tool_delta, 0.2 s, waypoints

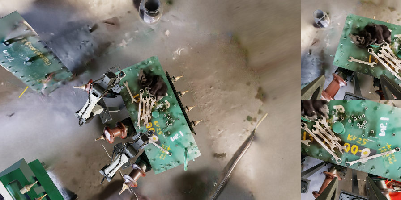R -95 1738 -201, 30 92 26, 63 2 -78, 47. L -270 1675 196, 39 86 33, 63 1 -77, 94. Camera 2001, -3 100 4, 100 3 0

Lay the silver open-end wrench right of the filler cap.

R515432541510496471499 L489452494510500482500
